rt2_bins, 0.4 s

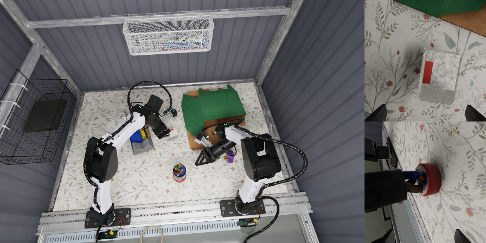R 198 -128 75, -35 79 -50, 31 -41 -86, 61. L 391 36 86, 15 -33 -93, -90 -44 1, 82. Camera -87 -37 962, 51 -2 -86, -7 -100 -1

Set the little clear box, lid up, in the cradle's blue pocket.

0 128 128 128 128 128 128 91 120 126 123 127 128 115 31
